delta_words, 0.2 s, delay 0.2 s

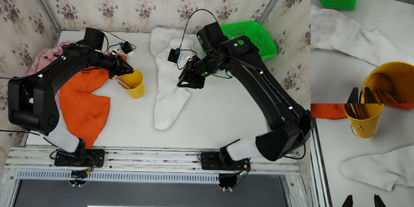R 103 580 387, -53 84 11, 28 5 96, 26. L -96 650 489, 78 61 15, 25 -8 -97, 6. Camera 839, 1 89 45, 100 -1 0

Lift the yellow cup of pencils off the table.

R left 46 up 5 near 40 tipnear 1 ccw 12 tipleft 2 close 1 L right 45 up 8 near 40 tipnear 2 cw 17 tipright 2 close 6
